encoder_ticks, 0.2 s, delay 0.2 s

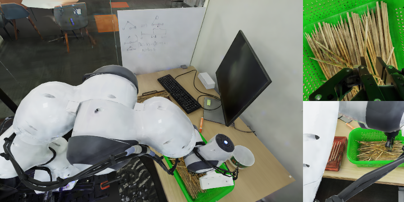R joints -33 42 15 -109 -20 148 -85, 586 -192 78, -1 -1 -100, -98 19 1, 24. Camera 249 -327 875, 25 62 -74, 95 -31 6
1668,2528,2218,811,1822,3728,1078,24

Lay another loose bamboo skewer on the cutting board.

1671,2545,2216,829,1815,3732,1082,24
